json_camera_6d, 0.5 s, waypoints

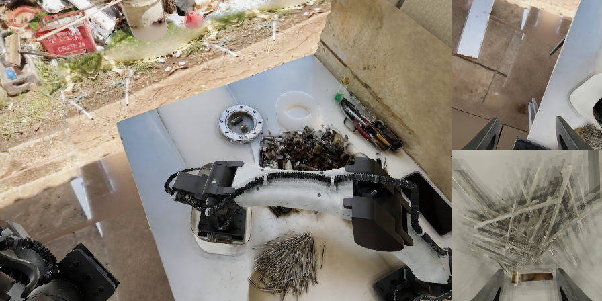R -10 212 681, -3 67 74, 99 11 -5, 55. L -206 178 365, -34 18 92, 68 -63 37, 60. Camera 713, 0 -51 -86
{"right": {"position": [-0.010, 0.212, 0.681], "rotation": [0.117, -0.734, 0.669, 0.993, 0.108, -0.055], "gripper": 0.055}, "left": {"position": [-0.206, 0.178, 0.365], "rotation": [-0.650, -0.755, -0.092, 0.681, -0.631, 0.371], "gripper": 0.060}}

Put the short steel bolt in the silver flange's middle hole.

{"right": {"position": [-0.006, 0.214, 0.678], "rotation": [0.125, -0.726, 0.676, 0.992, 0.098, -0.078], "gripper": 0.000}, "left": {"position": [-0.206, 0.178, 0.365], "rotation": [-0.648, -0.757, -0.082, 0.686, -0.627, 0.369], "gripper": 0.060}}
